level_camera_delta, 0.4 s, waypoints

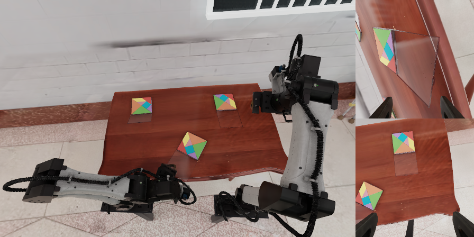R 304 521 385, 2 87 49, 100 1 -6, 94. L -36 778 230, 36 70 61, -33 71 -62, 60. Camera 831, -1 84 54, 100 1 0

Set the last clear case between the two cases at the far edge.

R500500500 L520512527498504502501
